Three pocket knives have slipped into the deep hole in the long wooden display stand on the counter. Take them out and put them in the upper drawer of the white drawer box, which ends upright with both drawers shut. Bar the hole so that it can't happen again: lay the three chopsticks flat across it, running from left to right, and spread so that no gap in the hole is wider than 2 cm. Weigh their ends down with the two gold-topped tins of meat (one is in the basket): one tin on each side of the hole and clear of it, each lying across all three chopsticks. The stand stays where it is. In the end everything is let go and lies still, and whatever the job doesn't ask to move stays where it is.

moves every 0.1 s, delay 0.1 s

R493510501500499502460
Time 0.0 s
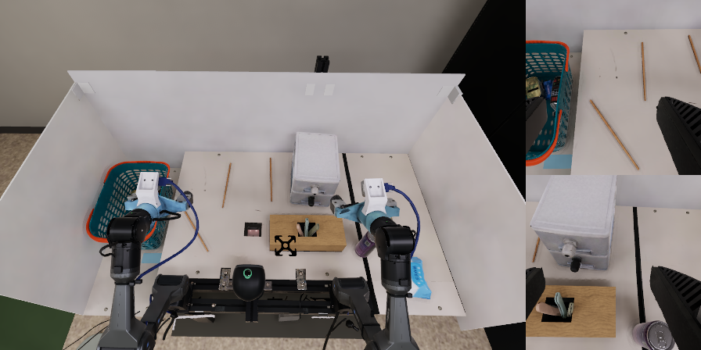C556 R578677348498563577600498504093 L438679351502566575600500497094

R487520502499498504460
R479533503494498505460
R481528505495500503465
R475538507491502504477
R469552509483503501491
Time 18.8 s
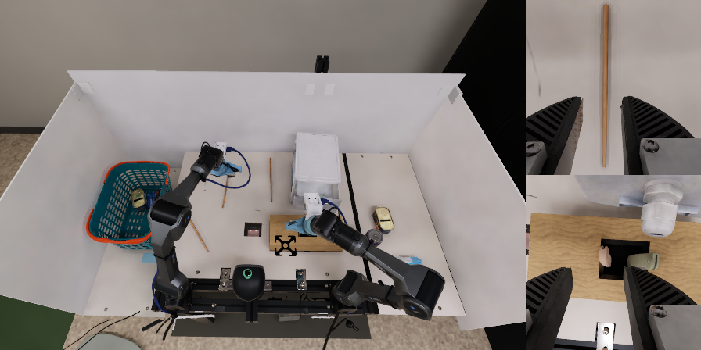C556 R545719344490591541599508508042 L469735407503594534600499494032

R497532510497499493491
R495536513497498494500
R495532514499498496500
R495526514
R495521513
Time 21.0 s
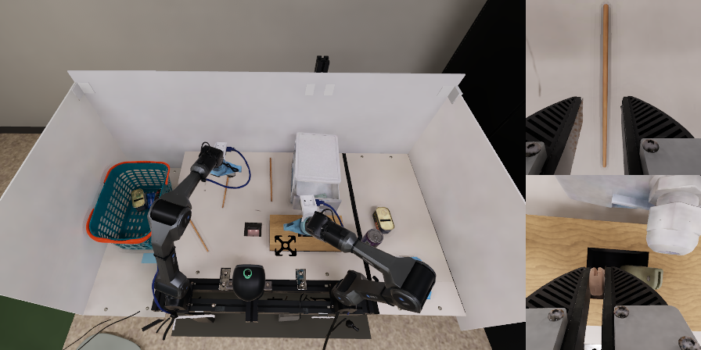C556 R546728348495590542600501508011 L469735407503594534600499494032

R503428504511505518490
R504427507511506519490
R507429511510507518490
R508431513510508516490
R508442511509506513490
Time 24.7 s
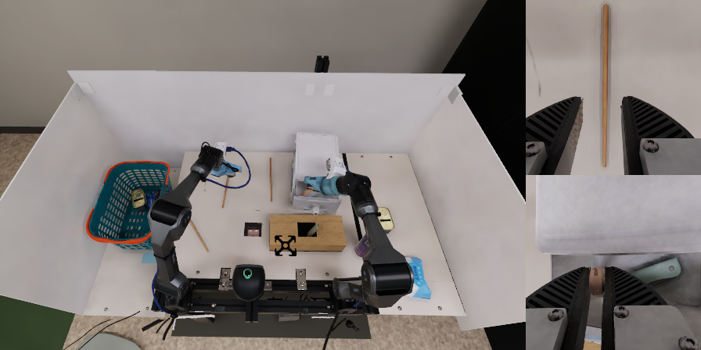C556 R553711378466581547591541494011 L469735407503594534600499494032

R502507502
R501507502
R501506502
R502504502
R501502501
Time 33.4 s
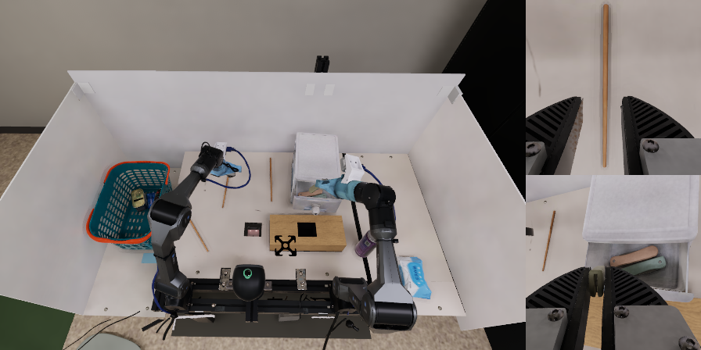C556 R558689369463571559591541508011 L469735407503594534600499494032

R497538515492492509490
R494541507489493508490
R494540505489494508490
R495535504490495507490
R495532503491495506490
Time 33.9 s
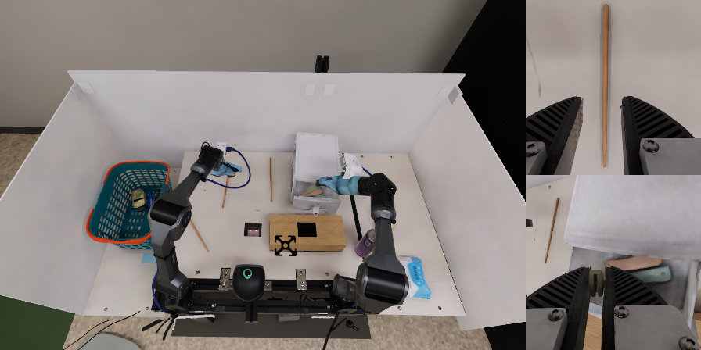C556 R559702376450572549585550513011 L469735407503594534600499494032

R494527502492496504490
R493524502493496503490
R494517500494497502490
R494512499496498502490
R494508498497499502490
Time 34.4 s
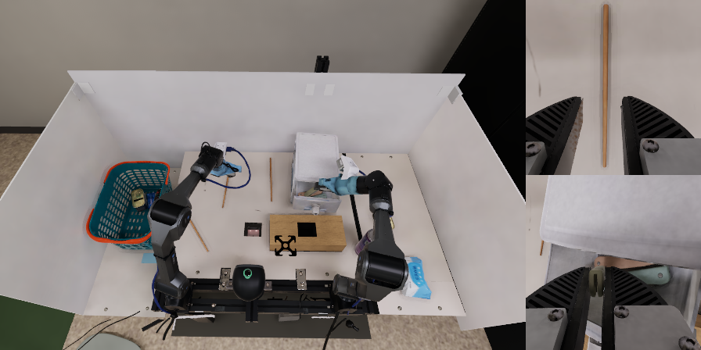C556 R559710377447574541584553513011 L469735407503594534600499494032

R495506498497499502490
R495506498497499502490
R495506498497499502490
R495505498498499502490
R496503498
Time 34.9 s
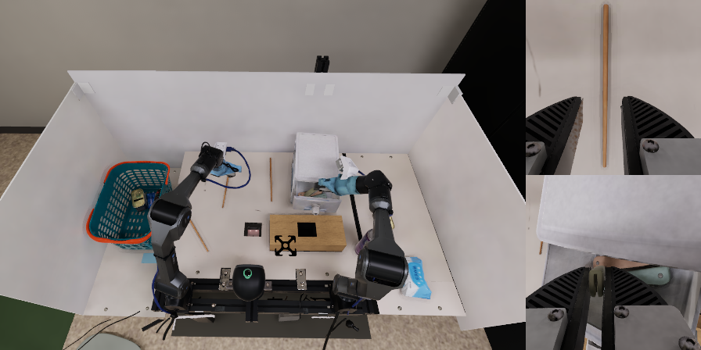C556 R559711377446574540584554512011 L469735407503594534600499494032

R497502498
R498501499
hold
hold
hold
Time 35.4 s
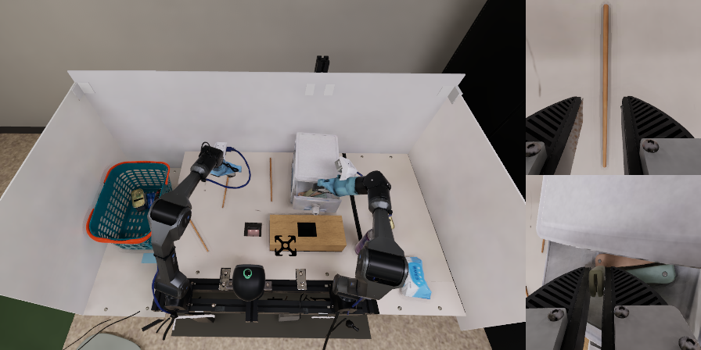C556 R558712377445574539583555512011 L469735407503594534600499494032

hold
R500500500500500500518
R501500500500500500518 L500500501
R507495499501502499514 L500513503
R513490498502503497500 L500526505
R516476494505507492500 L500541506
R518463491508511487500 L499551506
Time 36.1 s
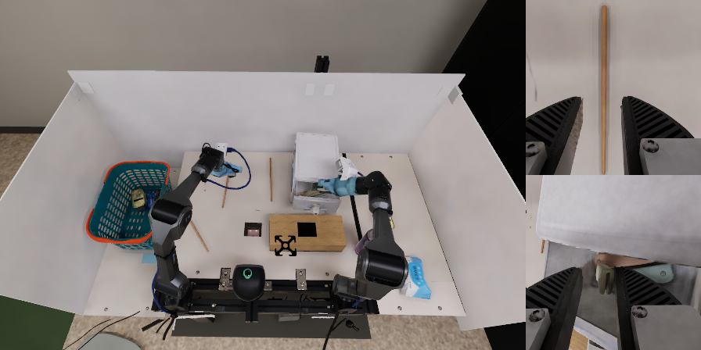C556 R559711376446574540583554512027 L469738408504594535600499493032

R509464473509515480522 L498546504
R498472456508518475522 L499537503
R493497450504518473512 L499527502
R495517452501518472500 L499522502
R502534475497513477500 L498515500
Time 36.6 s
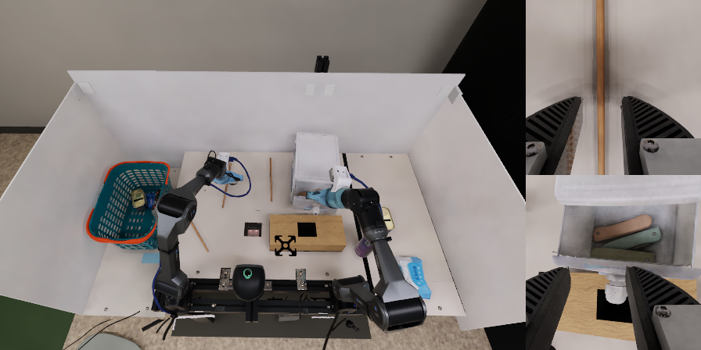C556 R556703360477584550597525502049 L469754410503594534600499492032

R506541495494509483500 L498509499
R507536507495505490500 L498505499
R504530510497502494500 L498504499
R502515511 L498504498
R501504510503501500500 L498504498
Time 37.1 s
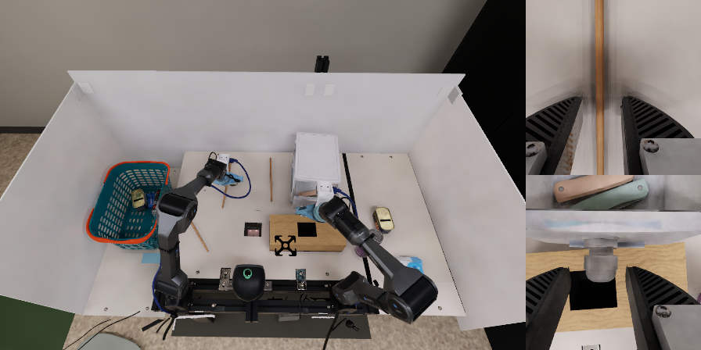C556 R556719355499591542600504494049 L469756410504594535600499492032

R502498509503502500500 L498504498499500501469
R503497508503502500500 L498503498499500501469
R503497507503502500500 L498503497499500501483
R503497507503502500500 L499503497
R502497506 L499503497
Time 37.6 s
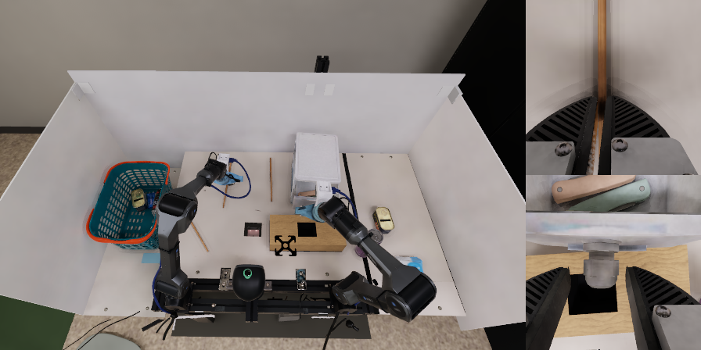C556 R556720356499590543600504494049 L469756410503593536600499493006

R501498504 L499503497
R501499502 L499503497
L499503497
L499491497
L499479497
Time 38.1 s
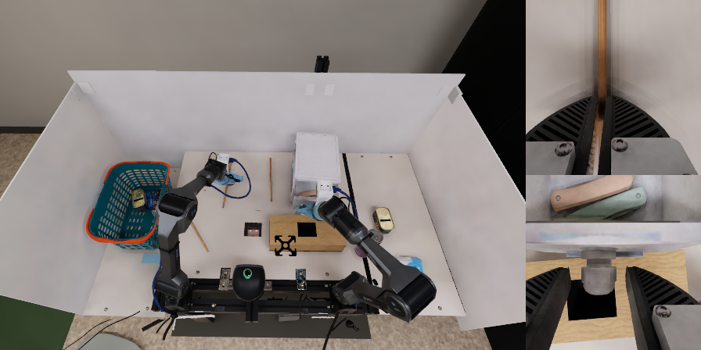C556 R557719357499590544600504493049 L469756410503593536600499493006

L499465496
L501451500
L503447505503501498496
L505450508505501497496
L506463508505501497496
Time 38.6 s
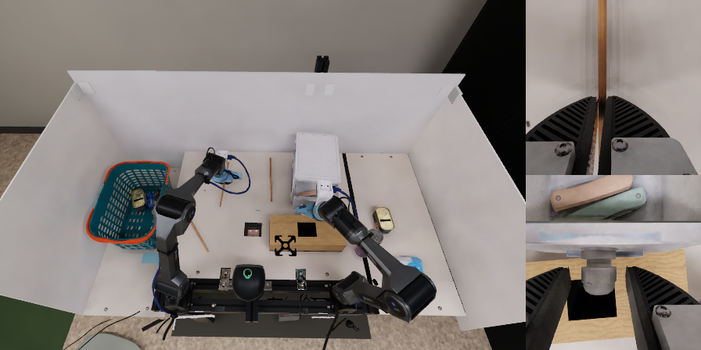C556 R557719357499590545600504493049 L467747407500595530600502493006

L506474507505500497496
L506480507504500497496
L506481507505500497496
L506481507505501497496
L507481508505501497496
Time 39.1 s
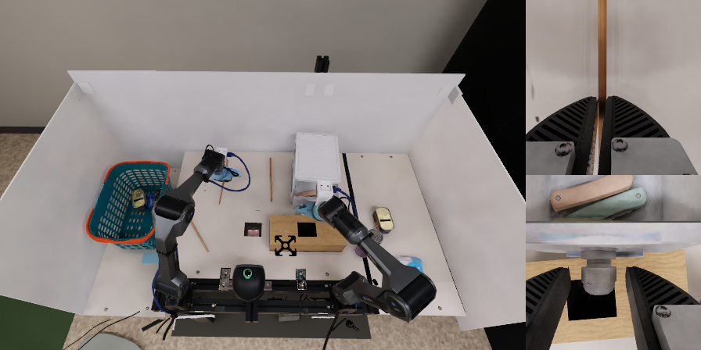C556 R557719357499590545600504493049 L467744407500595530600502493006

L506483507504500497496
L504488505503500498496
L502495501
hold
hold
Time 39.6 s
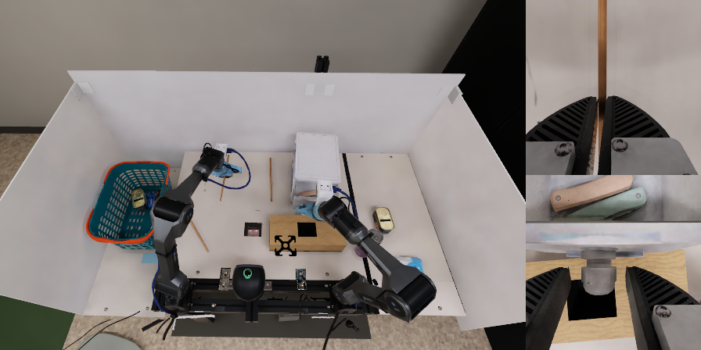C556 R557719357499590545600504493049 L468739410502594534600500493006

hold
R501500512
R502499524
R501498535
R499496540
R499496541
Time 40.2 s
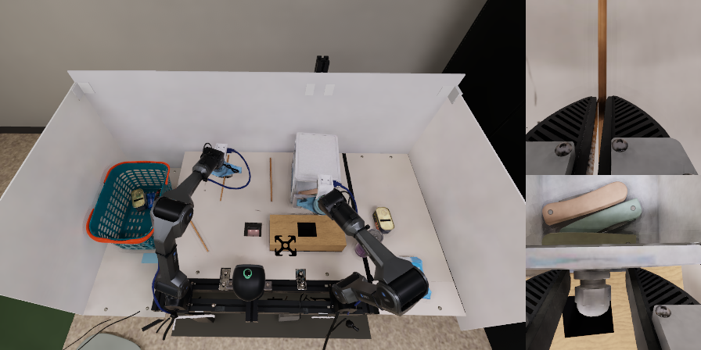C556 R558720364501590543600503491049 L468739410502594534600500493006

R499495541502498501500
R498495534502498501500
R498495527502498501500
R497495522
R497495520
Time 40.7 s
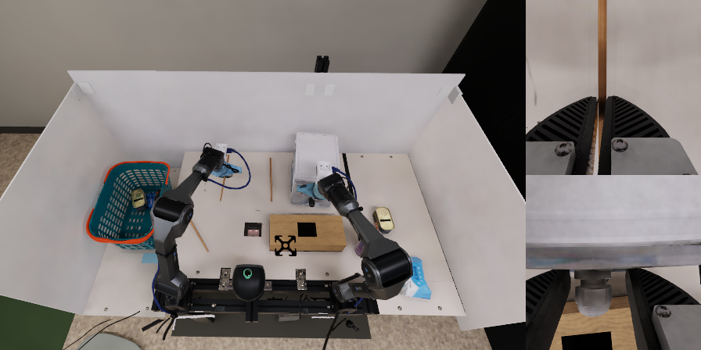C556 R559720377501590543600503491049 L468739410502594534600500493006

R497496514
R496496509
R496496505
R496495504
R496495504
R496495504
R497496504
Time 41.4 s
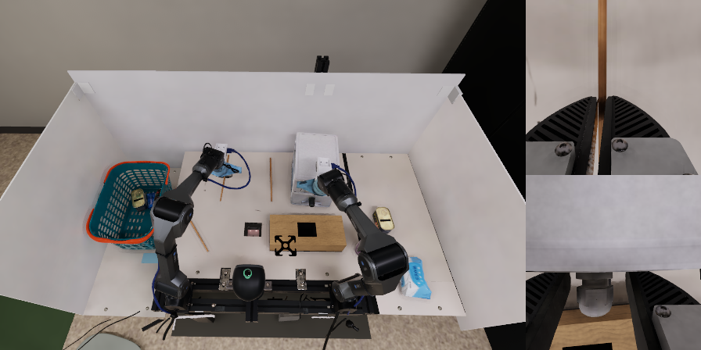C556 R559720381500590543600503492049 L468739410502594534600500493006

R498497503
R499498502
R500498502
R500498502
hold
hold
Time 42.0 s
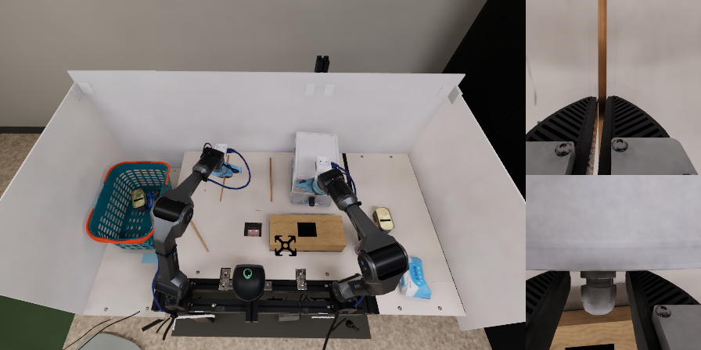C556 R558719381499590544600504493049 L468740409502594534600500493006

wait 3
R499493487
R499485475 L500500501
R501476459 L507495488500504500496
R505474446 L515490476500507500496
R534485454495500497523 L528481457500513500496
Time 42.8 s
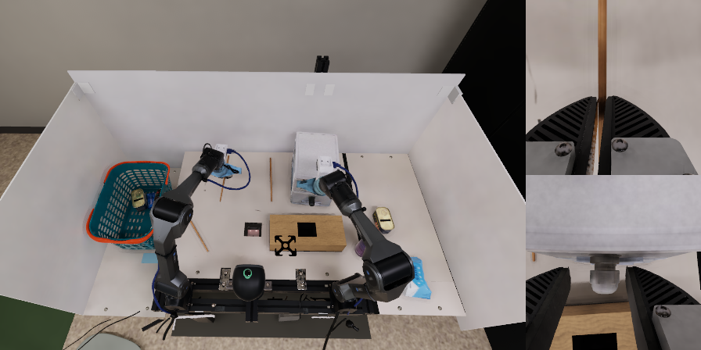C556 R557712377497588548600506494049 L469739408503594534600500492006

R561496466494499496523 L538475445500518500496
R579506478494496494513 L546475438500523500496
R581509481494494494500 L549479435500526500496
R577514483494493495500 L552486436500529500496
R574517483495493496500 L555490437500532500496
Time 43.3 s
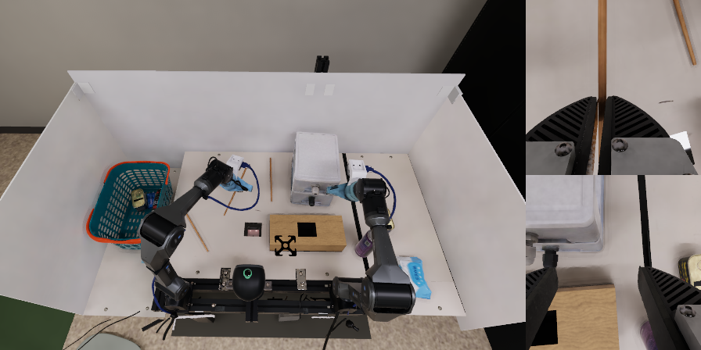C556 R585707369502588548600500495071 L485730385512594532593500464006

R571524483494494498500 L560493441500535500496
R569531484493494500500 L564494445500537500496
R566537485493494502500 L569496454501539499496
R565538487494495504500 L574495462501540498496
R550541490496495504500 L580497474502541498496
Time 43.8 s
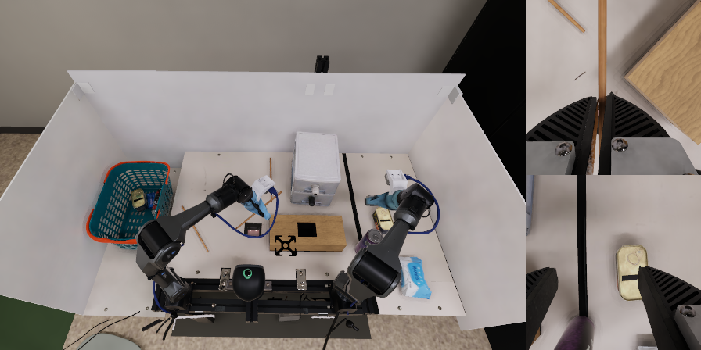C556 R619716364503590543600496500071 L510727362527594522564500423006

R537545492498496504500 L583499479503541498496
R516542494499497503500 L582501482503540498496
R501540494499498504500 L580503483504539498496
R492527495499499504500 L563514486501529501496
R490515496499500504500 L547526489499519504496
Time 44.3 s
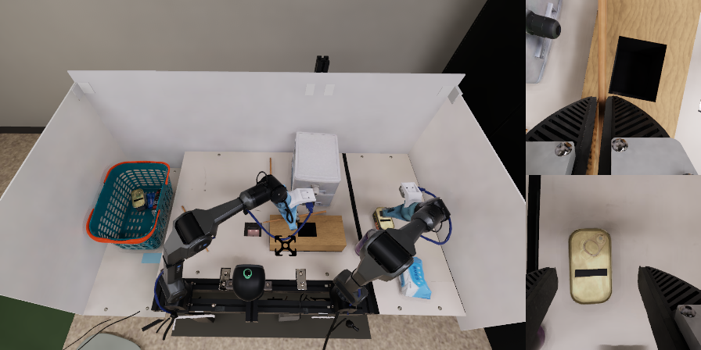C556 R633731362502591542600497504071 L543727355538592507513503401006

R490508497499500505500 L527530493497509505496
R489506497499500505500 L514529496497504504496
R489506497499500505500 L507518497
R489506497499500505500 L505508498
R490505497499500504500 L505502498
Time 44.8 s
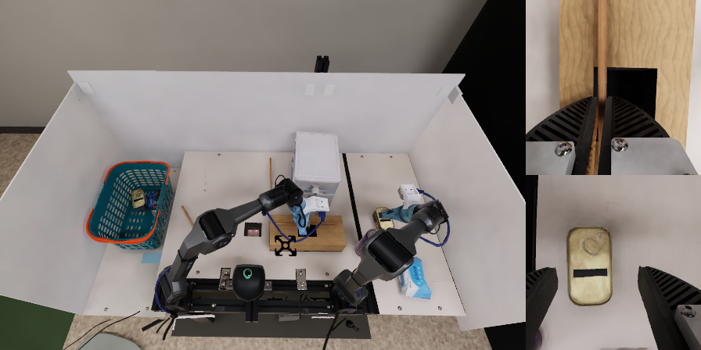C556 R633733361501591542600497504071 L551736353534594500501500400006

R492504498499499503500 L505501499
R494502498 L505501499
R496500499 L505501499
R497500500 L504501499
L503500499
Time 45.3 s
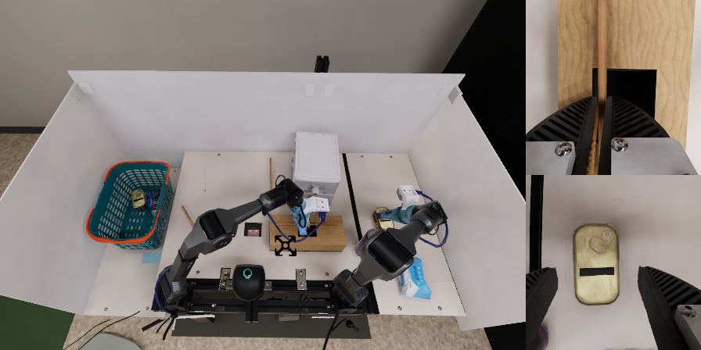C556 R632734361499591542600499504071 L551737353534594500501500400006

L503500500
hold
hold
hold
hold
